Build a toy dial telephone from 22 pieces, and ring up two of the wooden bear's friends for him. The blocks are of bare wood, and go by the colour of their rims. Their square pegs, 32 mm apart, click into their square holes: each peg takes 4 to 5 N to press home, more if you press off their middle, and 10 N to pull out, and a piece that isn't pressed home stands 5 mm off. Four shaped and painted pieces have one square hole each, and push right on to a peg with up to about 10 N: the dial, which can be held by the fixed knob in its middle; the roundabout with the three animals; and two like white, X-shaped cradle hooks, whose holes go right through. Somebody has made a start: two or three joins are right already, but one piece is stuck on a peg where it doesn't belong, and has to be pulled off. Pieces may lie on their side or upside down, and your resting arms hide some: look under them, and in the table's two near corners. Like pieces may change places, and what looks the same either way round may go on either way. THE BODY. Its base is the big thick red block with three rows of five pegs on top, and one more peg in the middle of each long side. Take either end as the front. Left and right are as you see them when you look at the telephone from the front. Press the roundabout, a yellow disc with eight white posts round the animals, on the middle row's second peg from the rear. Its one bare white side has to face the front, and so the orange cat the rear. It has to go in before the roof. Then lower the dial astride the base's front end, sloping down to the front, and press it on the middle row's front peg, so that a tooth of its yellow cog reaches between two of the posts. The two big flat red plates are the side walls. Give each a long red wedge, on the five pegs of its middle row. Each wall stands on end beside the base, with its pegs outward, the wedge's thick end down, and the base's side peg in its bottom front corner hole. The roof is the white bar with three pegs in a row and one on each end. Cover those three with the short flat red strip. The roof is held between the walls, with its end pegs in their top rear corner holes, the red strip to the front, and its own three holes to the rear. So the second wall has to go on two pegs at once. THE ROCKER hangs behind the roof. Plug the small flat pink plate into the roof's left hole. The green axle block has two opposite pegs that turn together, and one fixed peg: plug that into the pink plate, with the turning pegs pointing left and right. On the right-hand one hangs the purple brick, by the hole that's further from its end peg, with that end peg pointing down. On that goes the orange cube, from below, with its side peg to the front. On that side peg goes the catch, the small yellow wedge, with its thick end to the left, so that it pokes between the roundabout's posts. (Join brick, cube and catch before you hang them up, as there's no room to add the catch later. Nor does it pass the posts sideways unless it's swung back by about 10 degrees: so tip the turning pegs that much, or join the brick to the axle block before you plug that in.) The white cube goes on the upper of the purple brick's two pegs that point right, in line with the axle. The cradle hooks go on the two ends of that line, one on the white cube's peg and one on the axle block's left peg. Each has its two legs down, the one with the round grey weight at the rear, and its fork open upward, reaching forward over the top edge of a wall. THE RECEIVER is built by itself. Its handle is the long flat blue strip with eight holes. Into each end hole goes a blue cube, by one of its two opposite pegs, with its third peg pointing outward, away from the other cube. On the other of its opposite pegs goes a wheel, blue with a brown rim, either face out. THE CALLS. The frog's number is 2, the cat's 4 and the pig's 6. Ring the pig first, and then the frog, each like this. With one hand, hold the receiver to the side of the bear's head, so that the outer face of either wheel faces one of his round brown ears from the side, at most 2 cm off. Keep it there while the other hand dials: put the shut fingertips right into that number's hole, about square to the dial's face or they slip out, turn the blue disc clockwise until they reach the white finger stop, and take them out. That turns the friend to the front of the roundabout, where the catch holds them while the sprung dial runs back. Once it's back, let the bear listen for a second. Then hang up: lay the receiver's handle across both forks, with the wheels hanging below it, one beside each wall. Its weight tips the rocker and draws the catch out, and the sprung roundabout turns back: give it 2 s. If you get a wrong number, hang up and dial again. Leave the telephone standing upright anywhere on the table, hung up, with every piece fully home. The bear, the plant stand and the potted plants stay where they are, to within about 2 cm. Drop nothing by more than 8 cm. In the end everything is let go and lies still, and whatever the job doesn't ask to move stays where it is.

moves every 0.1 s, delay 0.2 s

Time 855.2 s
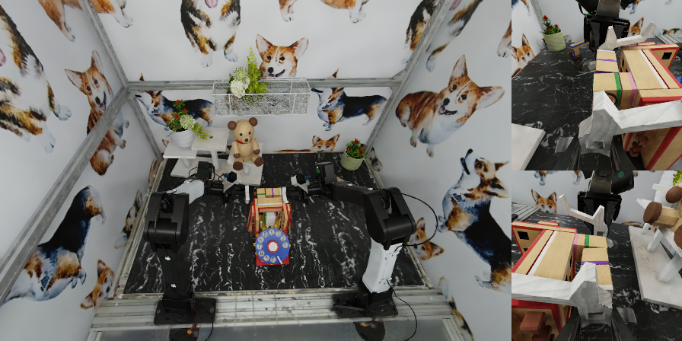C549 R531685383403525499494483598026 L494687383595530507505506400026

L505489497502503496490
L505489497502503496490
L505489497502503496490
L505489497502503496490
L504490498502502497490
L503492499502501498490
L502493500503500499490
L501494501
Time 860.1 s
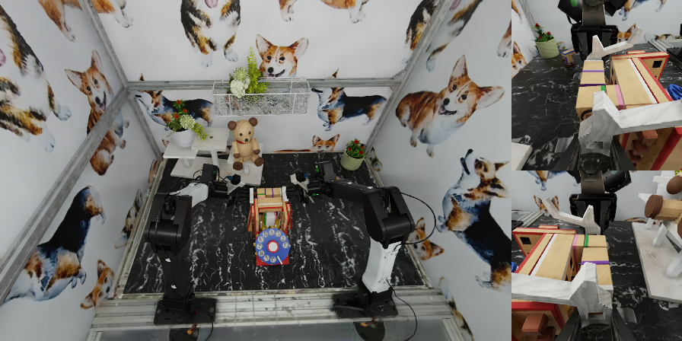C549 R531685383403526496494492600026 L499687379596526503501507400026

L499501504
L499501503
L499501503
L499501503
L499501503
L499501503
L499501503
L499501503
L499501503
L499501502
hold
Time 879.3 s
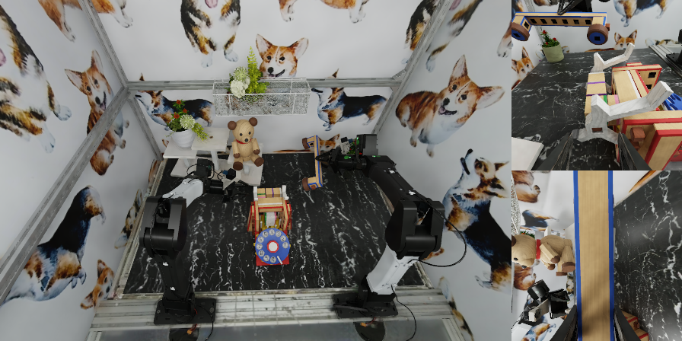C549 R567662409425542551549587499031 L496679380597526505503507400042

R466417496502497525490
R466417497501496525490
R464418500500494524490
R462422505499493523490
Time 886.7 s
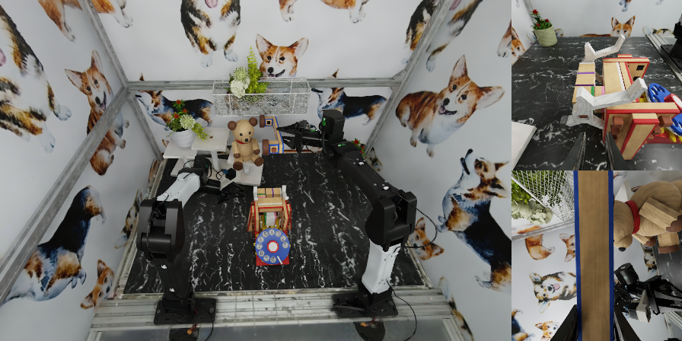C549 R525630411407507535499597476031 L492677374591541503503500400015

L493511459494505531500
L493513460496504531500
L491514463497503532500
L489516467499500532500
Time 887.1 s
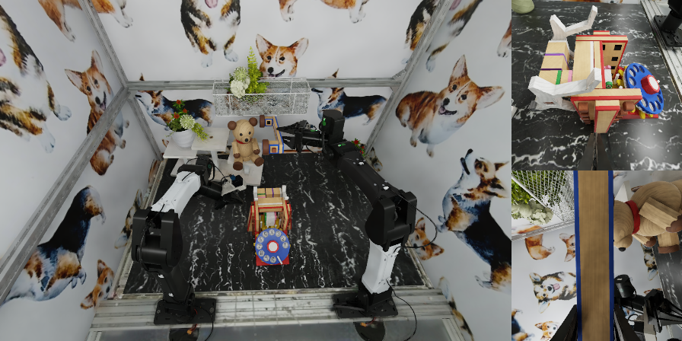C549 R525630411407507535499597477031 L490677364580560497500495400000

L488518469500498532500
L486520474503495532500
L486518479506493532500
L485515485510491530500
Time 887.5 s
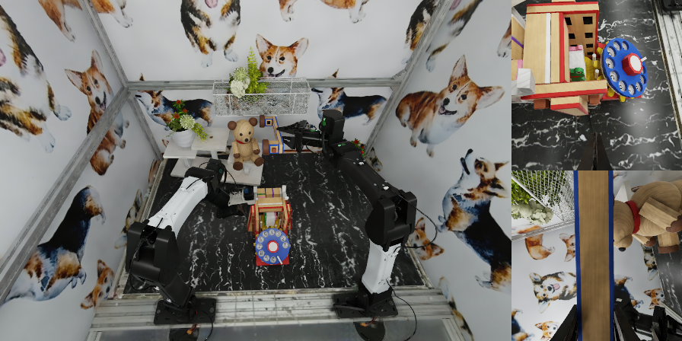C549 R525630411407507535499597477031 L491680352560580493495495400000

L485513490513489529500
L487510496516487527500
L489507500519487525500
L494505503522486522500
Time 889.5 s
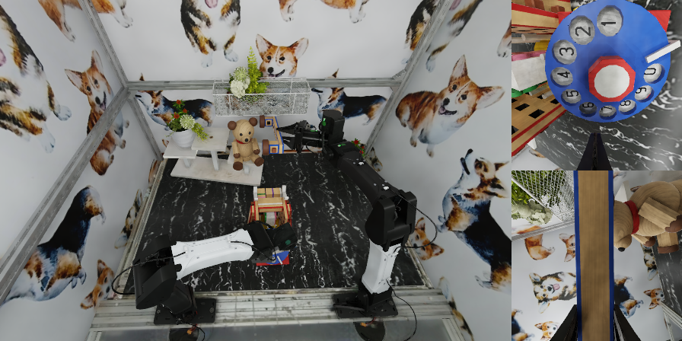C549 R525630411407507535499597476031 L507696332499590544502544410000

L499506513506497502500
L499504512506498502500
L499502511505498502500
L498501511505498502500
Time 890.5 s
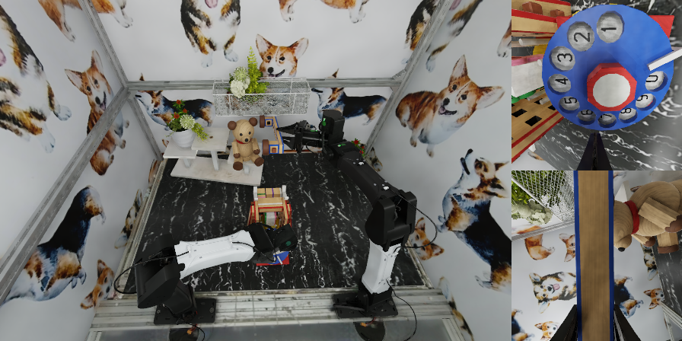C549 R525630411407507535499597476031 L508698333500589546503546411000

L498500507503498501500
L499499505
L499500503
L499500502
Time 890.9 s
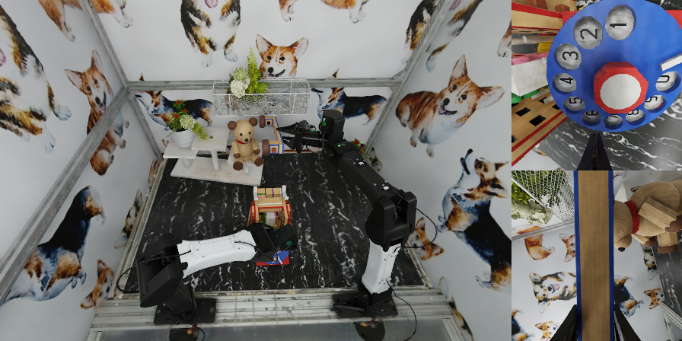C549 R525630411407507535499597476031 L508698335498587549503549413000

L499500502
L499500502
L499500502
hold
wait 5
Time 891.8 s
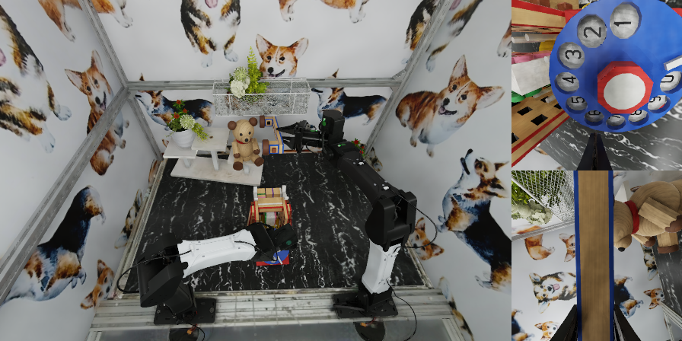C549 R525630411407507535499597476031 L508698335497587549503549413000

hold
L501504502
L502508505
L501511507500500499500
L501511507
L501507505499500499500
L503505504
L504506504
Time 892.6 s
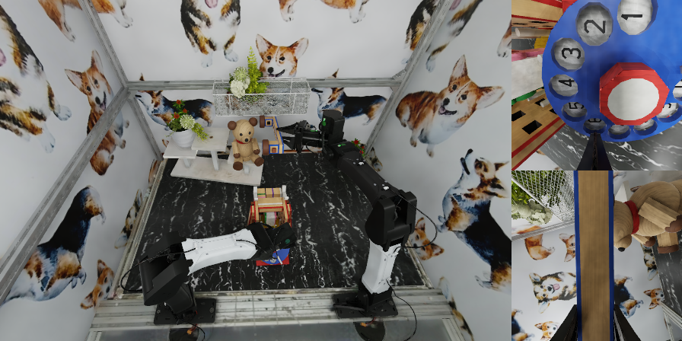C549 R525630411407507535499597476031 L507701337496587549505549413000

L504504503
L503505502
L502505501
L500506500
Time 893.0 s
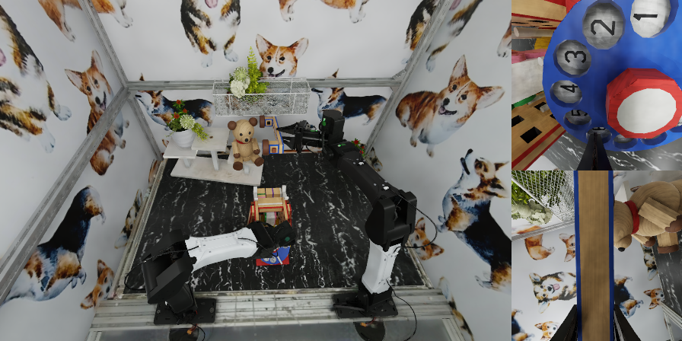C549 R525630411407507535499597476031 L507703339496587550506550413000

L499506499
L499505499
L499503499
L499502499
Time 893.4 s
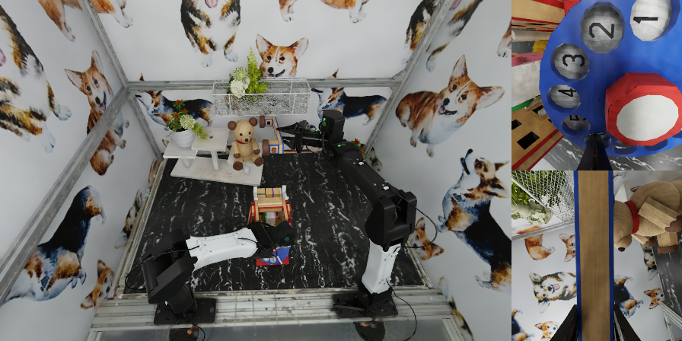C549 R525630411407507535499597476031 L508704340497587550506550413000

L499502499
L499502499
L499502499
L499502500
L499502500
hold
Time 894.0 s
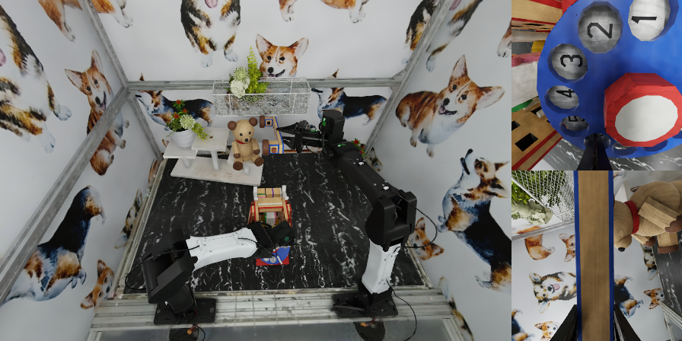C549 R525630411407507535499597476031 L508704339497587549505549413000

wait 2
L502499504501499500500
L505497509502499500500
L511494514502499499500
L517490518503499498500
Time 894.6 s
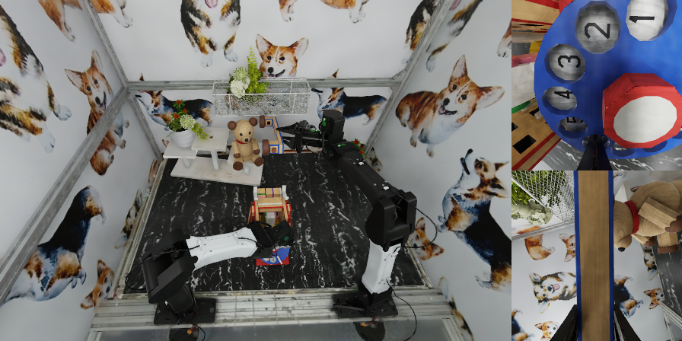C549 R525630411407507535499597476031 L508704339498587548505548413000

L524489520503499496500
L529489518503499495500
L533490516503500494500
L538491515503499492500
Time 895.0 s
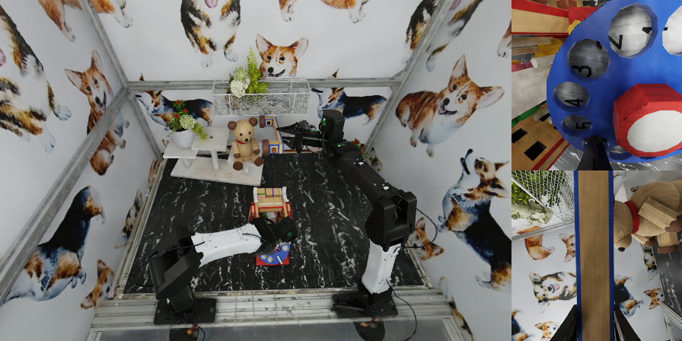C549 R525630411407507535499597476031 L509704342495588547503548412000

L541493512503500491500
L544496508502500490500
L545499503502500490500
L544502499501499490500
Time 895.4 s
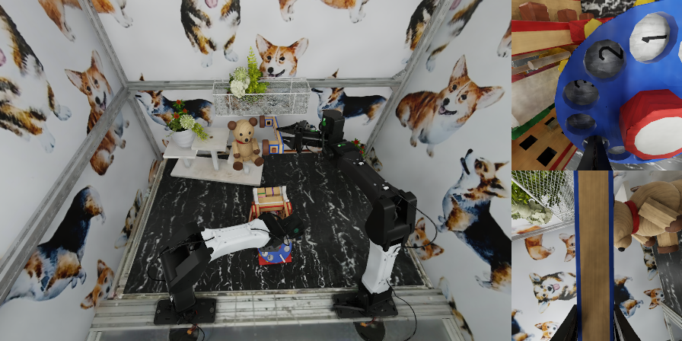C549 R525630411407507535499597476031 L512703344492588546501547412000

L540507492499500492500
L539510486497500492500
L541514481496500491500
L542517476495501490500
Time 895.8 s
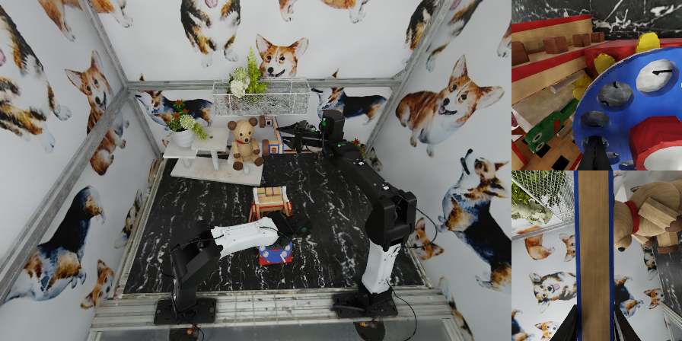C549 R525630411407507535499597476031 L518702346489586550501550413000

L534522470493501493500
L525525465491501497500
L515527462490501500500
L505527461490501503500
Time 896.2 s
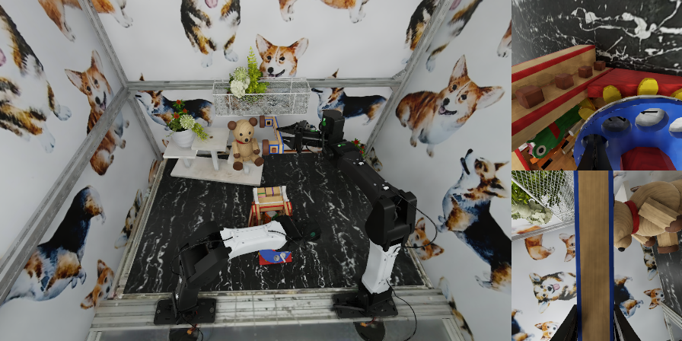C549 R525630411407507535499597476031 L527702345495584554505554416000

L496528461489500505500
L487527462491500507500
L480527464491499509500
L475526465492499510500
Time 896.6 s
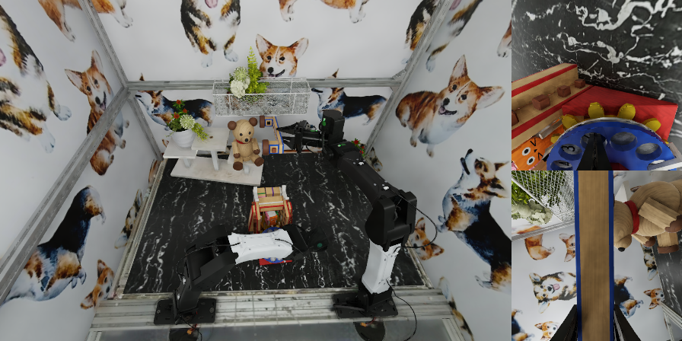C549 R525630411407507535499597476031 L533706339500585553506552415000

L474520474493498511500
L473515479495498510500
L472514482495497509500
L471514482496498509500
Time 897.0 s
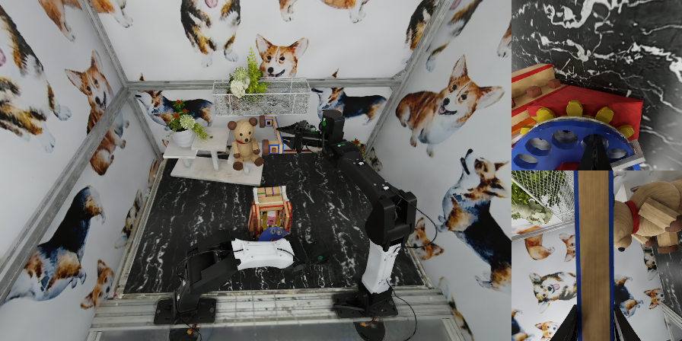C549 R525630411407507535499597476031 L532710332500587550504550413000

L473511485497497508500
L473510488497497509500
L472510487496497510500
L469511486496498511500
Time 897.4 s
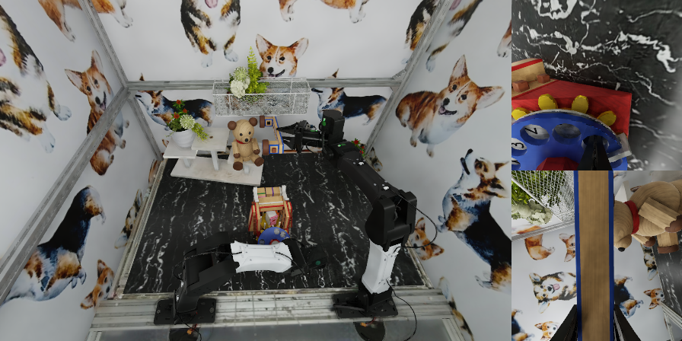C549 R525630411407507535499597476031 L530712329499587549504549413000

L468512485496498512500
L468512485495498512500
L468512486495498513500
L468512486495499514500
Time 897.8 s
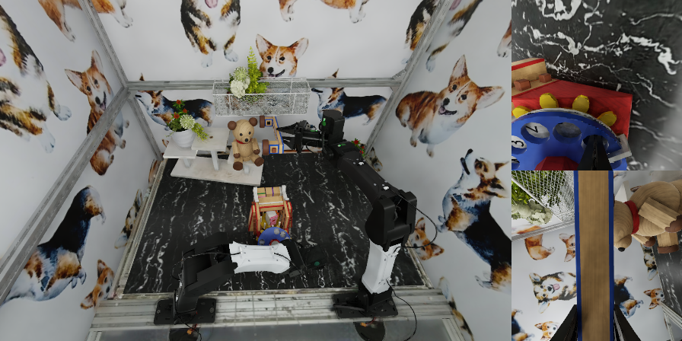C549 R525630411407507535499597476031 L530712329501587550506550413000

L468512486494499514500
L468512485494499514500
L468512486494499514500
L468512486494499514500
L468512485494499514500
L482501493497499510500
L496491501499499506500
L496487498499499506500
L496484495499499505500
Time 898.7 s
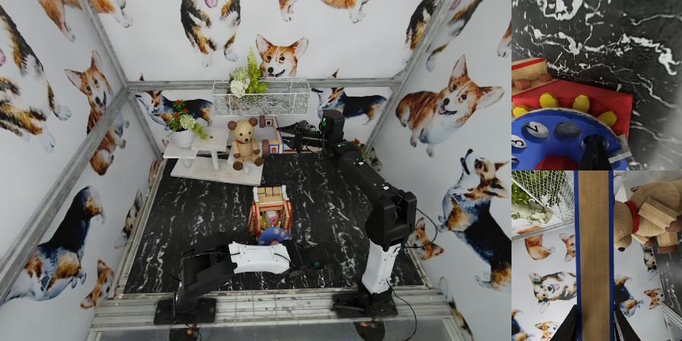C549 R525630411407507535499597476031 L530712329501587550507550414000

L496481491499499503500
L496478488
L497475485
L499472485
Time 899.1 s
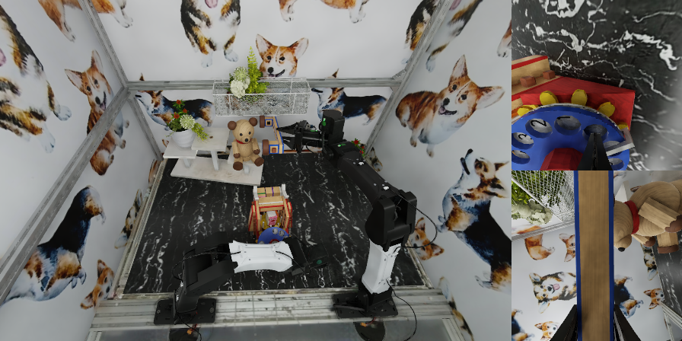C549 R525630411407507535499597476031 L530710329498587549506549413000

L503472486
L504473489502500497500
L504476492502500496500
L504478494502500496500
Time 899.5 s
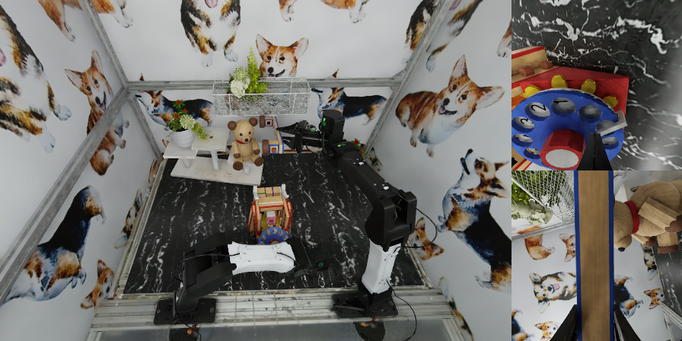C549 R525630411407507535499597476031 L528707326493588548504548412000

L505479495502500495500
L506479496502500495500
L507479496502500495500
L507480496502500495500
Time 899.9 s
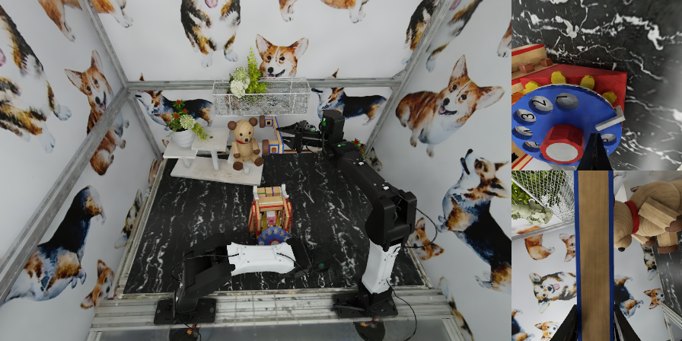C549 R525630411407507535499597476031 L527706325492588547503548412000

L507480496502500495500
L507481496502500495500
L507481496502500495500
L507481496502500495500
L507481496502500495500
L507483497502500495500
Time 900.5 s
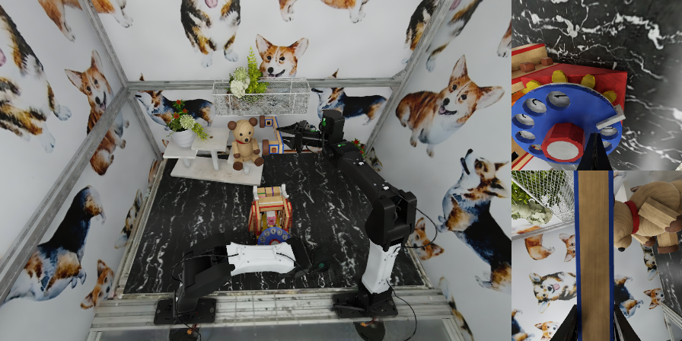C549 R525630411407507535499597476031 L527706325492588547504548412000

L505486498502500496500
L504487498502500497500
L504487498502501497500
L504487498502501497500
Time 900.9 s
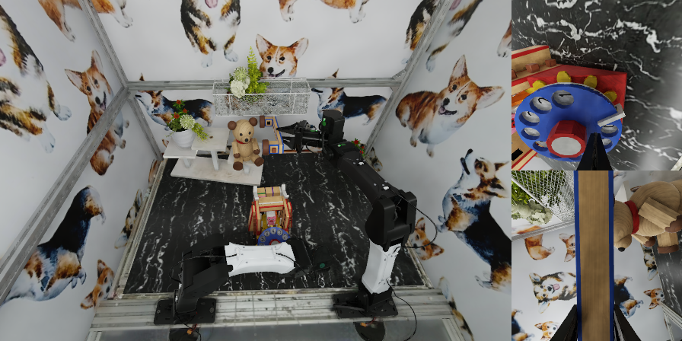C549 R525630411407507535499597476031 L528705325494588548505548412000

L505487498502501497500
L504488498502501497500
L504488498502501497500
L504488498502501497500
L503488498502501497500
L503488497502501497500
L503489498
L502492498
L502494499
L502494499
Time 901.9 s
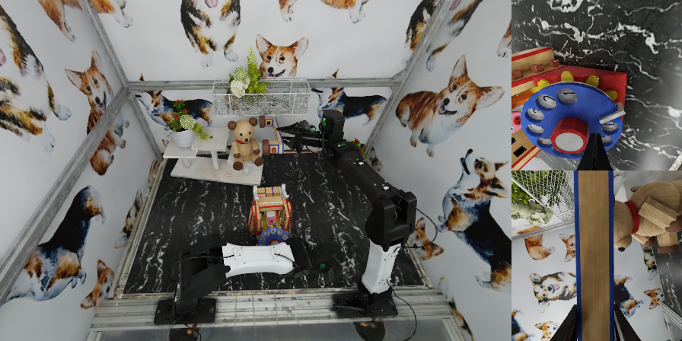C549 R525630411407507535499597476031 L528703324495587548505548413000

L502494499
L502494499
L502494499
L502494499
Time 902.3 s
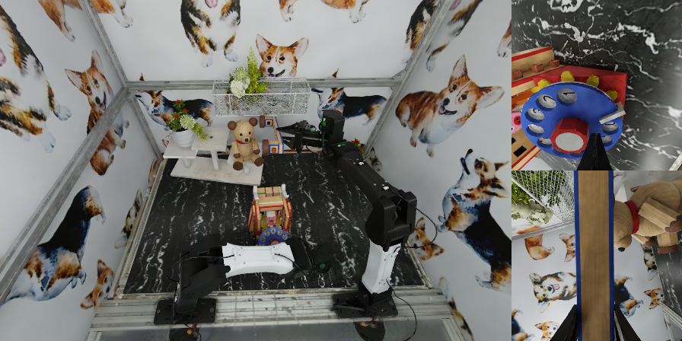C549 R525630411407507535499597476031 L528703324495587548505548413000

L502494499
L501496500
L500498500
hold
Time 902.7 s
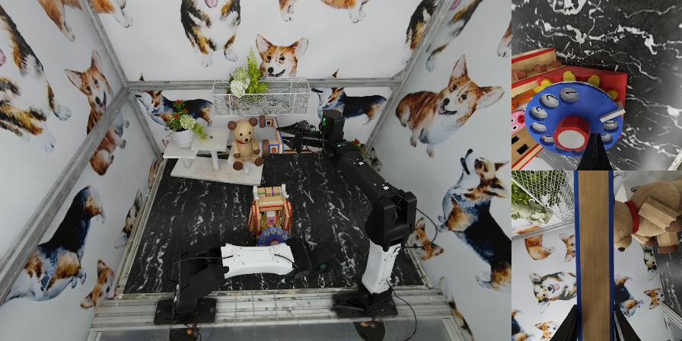C549 R525630411407507535499597476031 L529702324496587549505549413000

hold
hold
hold
hold
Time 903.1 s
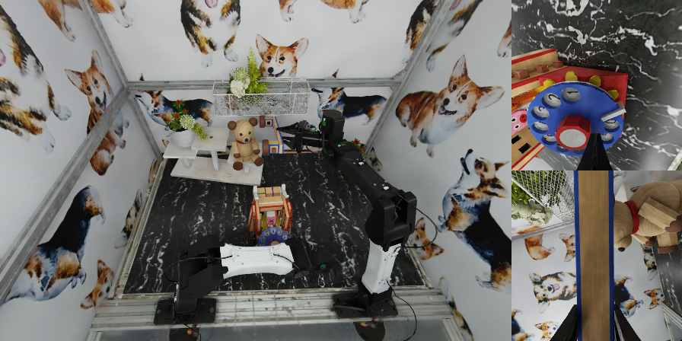C549 R525630411407507535499597476031 L529701324496587549505549413000

hold
hold
hold
hold
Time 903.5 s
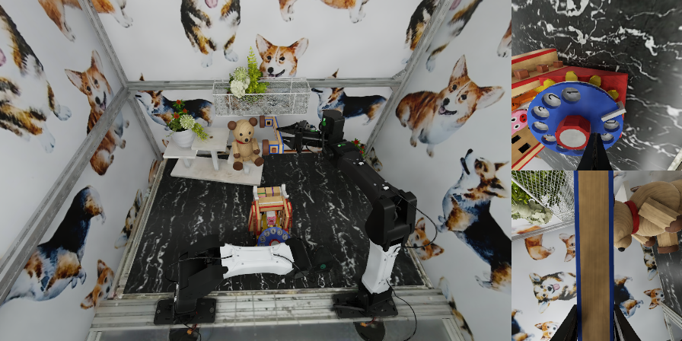C549 R525630411407507535499597476031 L529701324496587549505549413000

R507500501 L500495497
R514500501 L500489493
R527499498 L495481497499497499500
R536498494 L491474503498494498500
